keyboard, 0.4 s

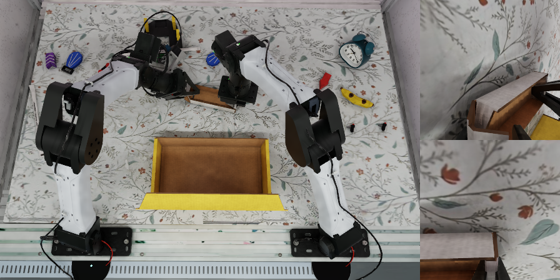R 83 850 390, 0 100 -6, 98 -1 -22, 8. L -47 838 424, 74 67 6, 67 -73 -14, 33. Camera 867, 1 95 31, 100 -1 0

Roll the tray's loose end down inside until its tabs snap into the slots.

R> d1 s2 x7 L> d3 r2 s3 l1
